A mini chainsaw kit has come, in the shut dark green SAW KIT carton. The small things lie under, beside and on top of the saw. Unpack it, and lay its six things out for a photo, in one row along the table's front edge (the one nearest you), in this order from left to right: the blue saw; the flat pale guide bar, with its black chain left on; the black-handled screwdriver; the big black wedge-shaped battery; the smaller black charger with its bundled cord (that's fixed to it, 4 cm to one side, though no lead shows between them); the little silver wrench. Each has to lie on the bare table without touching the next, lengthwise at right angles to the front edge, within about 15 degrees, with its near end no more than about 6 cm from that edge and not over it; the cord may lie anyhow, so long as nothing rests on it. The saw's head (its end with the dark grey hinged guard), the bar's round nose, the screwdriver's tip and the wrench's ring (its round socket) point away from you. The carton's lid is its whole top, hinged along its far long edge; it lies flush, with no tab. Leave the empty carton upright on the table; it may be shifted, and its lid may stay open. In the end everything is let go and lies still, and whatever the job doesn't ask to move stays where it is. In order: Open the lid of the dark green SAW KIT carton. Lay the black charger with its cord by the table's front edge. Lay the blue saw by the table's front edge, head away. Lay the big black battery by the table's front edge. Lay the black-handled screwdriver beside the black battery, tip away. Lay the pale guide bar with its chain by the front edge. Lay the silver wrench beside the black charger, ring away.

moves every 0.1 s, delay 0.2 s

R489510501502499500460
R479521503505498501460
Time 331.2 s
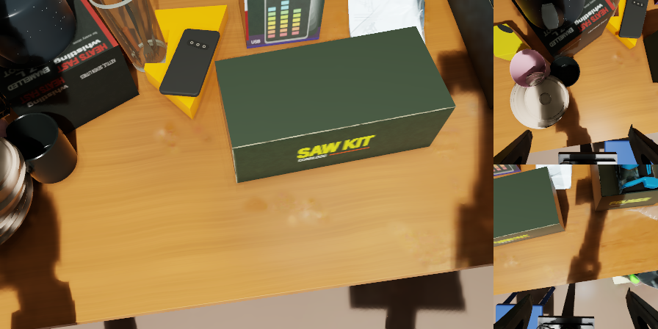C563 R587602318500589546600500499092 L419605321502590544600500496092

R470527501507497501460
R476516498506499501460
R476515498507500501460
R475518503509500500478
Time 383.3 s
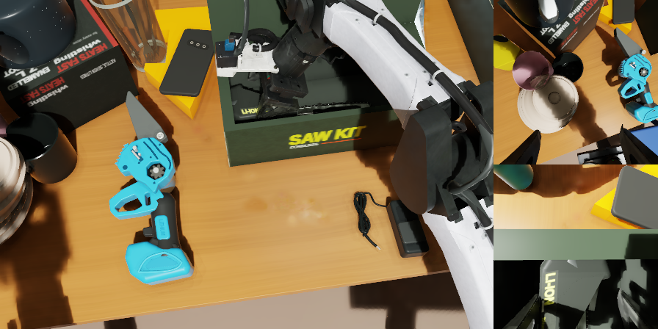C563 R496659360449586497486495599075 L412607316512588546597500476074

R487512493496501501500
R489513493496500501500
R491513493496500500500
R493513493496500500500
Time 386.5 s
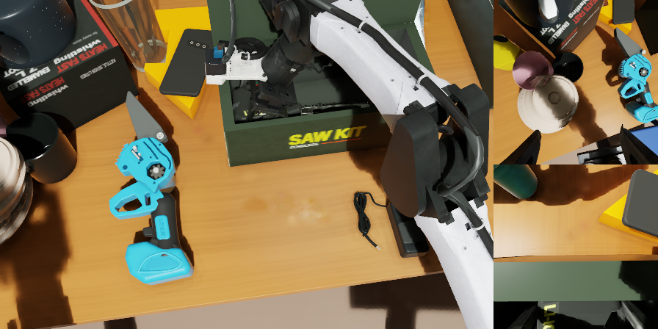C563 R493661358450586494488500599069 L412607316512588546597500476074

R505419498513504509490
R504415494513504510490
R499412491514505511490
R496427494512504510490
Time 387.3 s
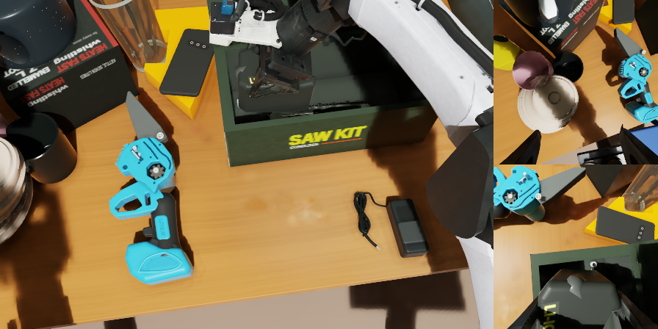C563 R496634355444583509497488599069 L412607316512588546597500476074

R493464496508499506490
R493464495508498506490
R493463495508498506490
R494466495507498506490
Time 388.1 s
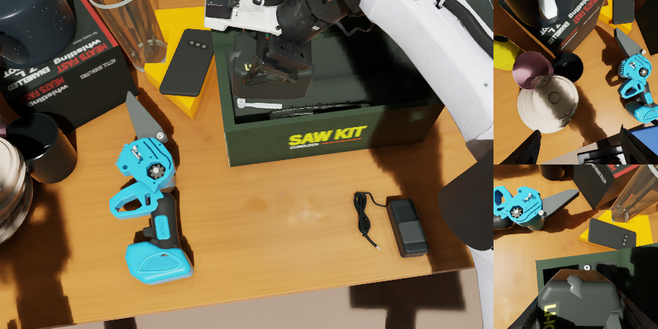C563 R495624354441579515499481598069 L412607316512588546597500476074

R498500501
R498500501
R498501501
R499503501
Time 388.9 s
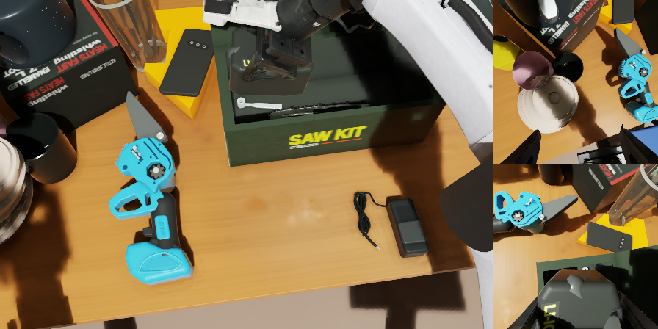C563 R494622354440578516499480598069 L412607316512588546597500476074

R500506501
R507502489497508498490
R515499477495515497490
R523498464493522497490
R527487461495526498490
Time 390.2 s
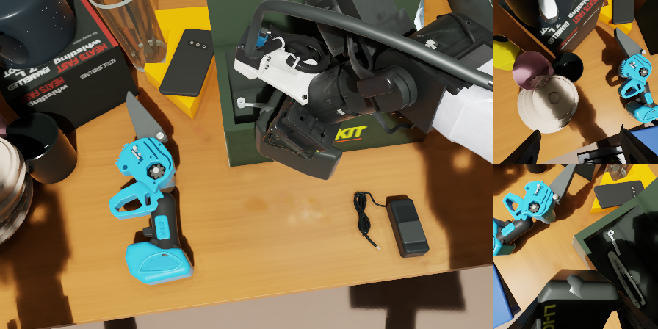C563 R506625328452582531545493589069 L412607316512588546597500476074

R532537485496532499490
R532541487496531498490
R527533492497526497490
R525534495499523497490
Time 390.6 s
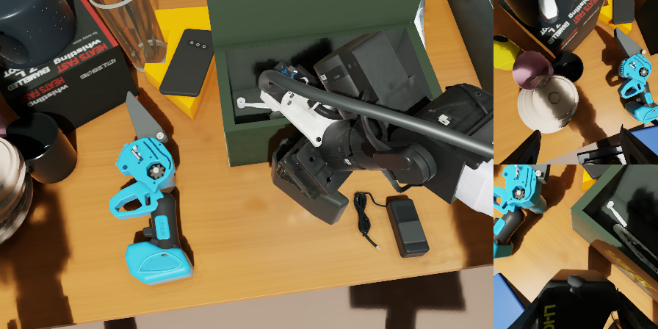C563 R512636320461584538568499573069 L412607316512588546597500476074

R523537498501521498490
R523540497501519498490
R522533496500515496490
R519528498501512496490
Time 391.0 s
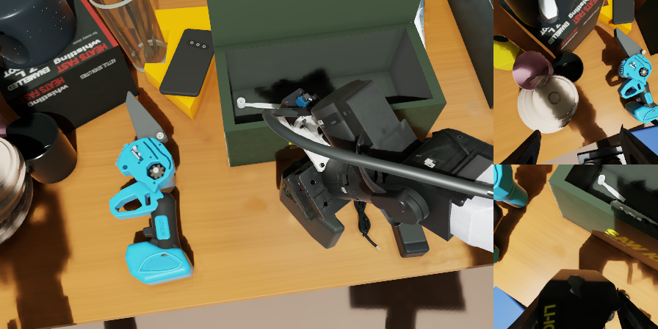C563 R516647318467585541580502561069 L412607316512588546597500476074

R515524502502509497490
R514526501502507496490
R515527500501506495490
R515526500501506494490
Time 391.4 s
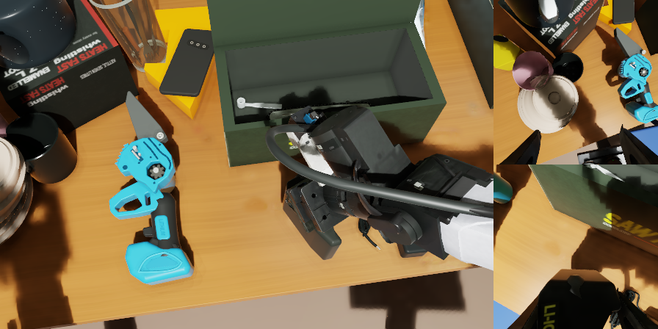C563 R517653317468584543583503556069 L412607316512588546597500476074

R515525499500506494490
R515524499500506494490
R515523500500505494490
R515522500500505494490
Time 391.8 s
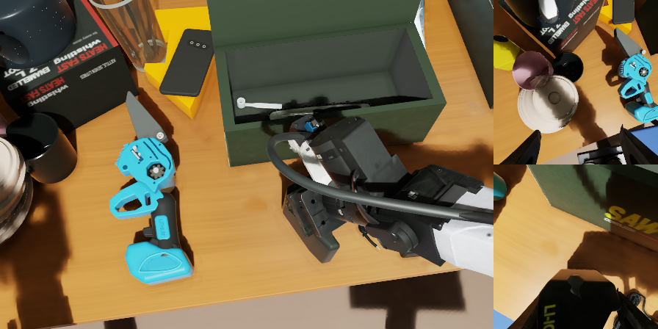C563 R517657317468584544583503555069 L412607316512588546597500476074

R515522499501505494490
R515519500501505494490
R515517499500505494490
R515515500500505494490
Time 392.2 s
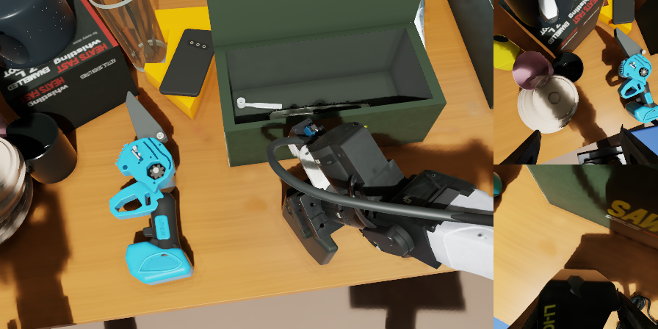C563 R517659317468584544583503555069 L412607316512588546597500476074

R514514500501505494490
R514513500501505494490
R515513500501505495490
R513511500500504495490
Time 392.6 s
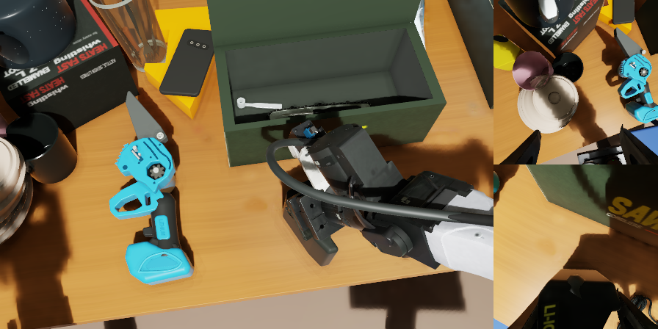C563 R517660317469584544584503555069 L412607316512588546597500476074

R509507501501503497490
R505502502
R503500501
hold
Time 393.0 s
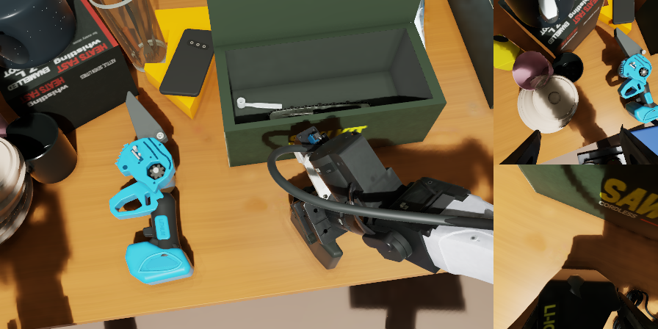C563 R520663317473585545585499552069 L412607316512588546597500476074

hold
hold
hold
R501500500500500500514
R501500500500500500512
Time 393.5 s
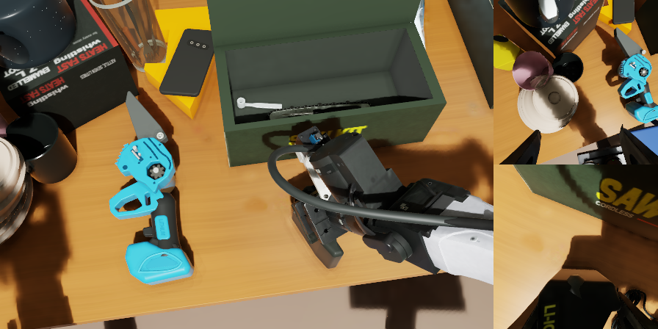C563 R520663317474585546586499551069 L412607316512588546597500476074

R501500499500500500510
hold
hold
hold
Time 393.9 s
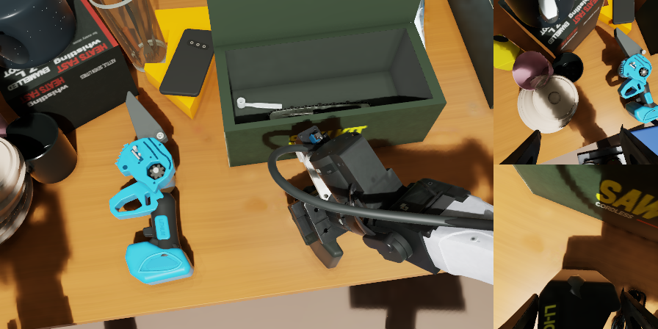C563 R520663317474585546586499551080 L412607316512588546597500476074

R497488503501500501500
R494474507503500503500
R493464507503500503500
R491455509504500504500
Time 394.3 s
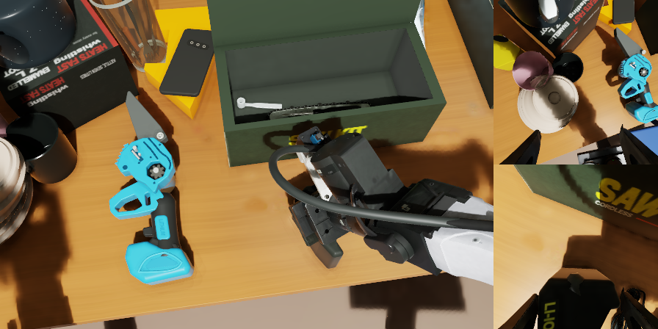C563 R521663316475586545586498551080 L412607316512588546597500476074

R496450519503495501495
R501448530501491498495
R500455541501484497490
R496467543500478496492
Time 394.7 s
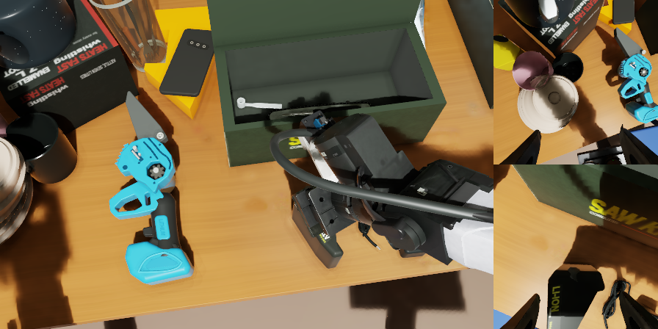C563 R522652318476586545586498551077 L412607316512588546597500476074

R495484533498477495500
R495488533498474496492
R495487537499473496492
R494488535500476498500
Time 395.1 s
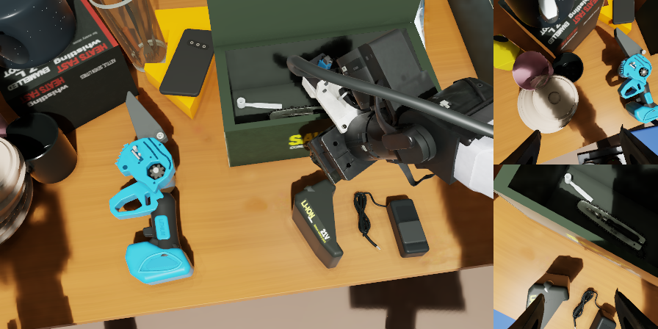C563 R525642331475588540578494562067 L412607316512588546597500476074

R494491536500474497492
R495492537499473496492
R495494534500476498500
R496497536500475498492
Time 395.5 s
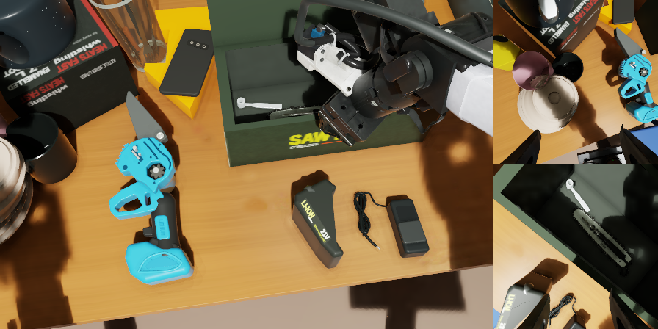C563 R527638343474591531562492578054 L412607316512588546597500476074

R497499537498473497492
R496500534500477499500
R497508533500475498492
R499512531499473497492
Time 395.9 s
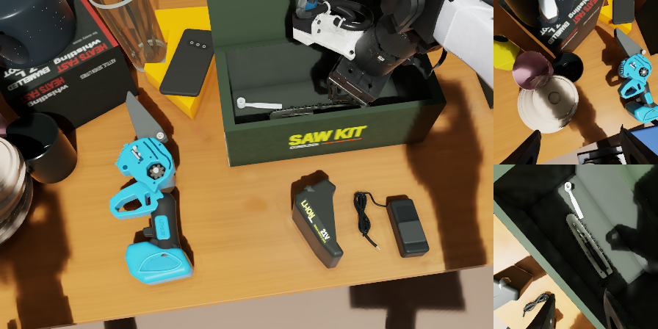C563 R529638354473594523545491589046 L412607316512588546597500476074

R500523532501470496494
R502536527501469495500
R503543513498470495500
R502544505498472495500
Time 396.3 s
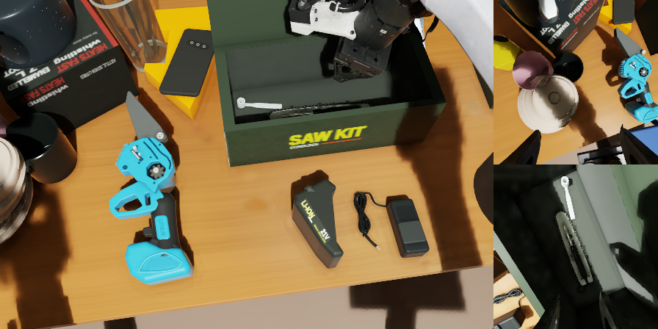C563 R531642362475595516525491596037 L412607316512588546597500476074

R502537501498477496500
R501534499497482497500
R502536497495486498500
R502538496494490498500
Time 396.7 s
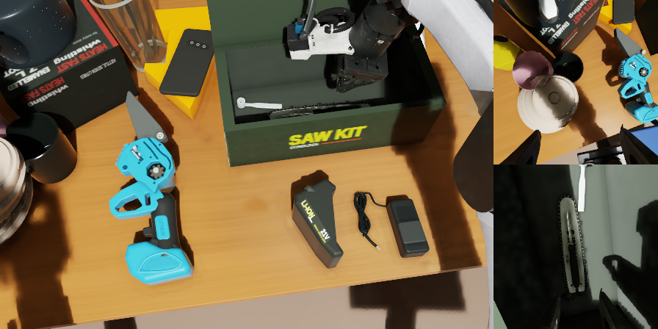C563 R532652364478597509499490600037 L412607316512588546597500476074

R502536495494492498500
R502531496494494499500
R501527496495494499500
R501526496495495500500
